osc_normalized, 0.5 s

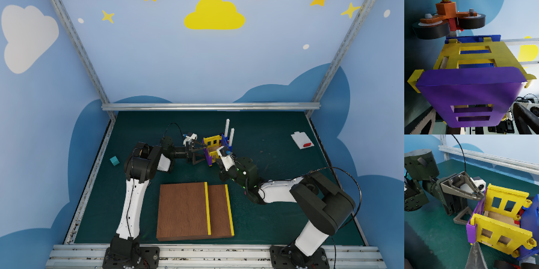R 352 -20 115, 72 60 -34, 64 -77 0, 0. L 429 34 70, 1 -100 1, -2 1 100, 90. Camera -126 36 892, 63 1 -78, 0 -100 -1

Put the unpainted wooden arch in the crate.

[0.000, 0.000, 0.000, 0.000, 0.000, 0.000, 1.00, 0.004, 0.186, 0.095, 0.000, -0.003, -0.002, -1.00]
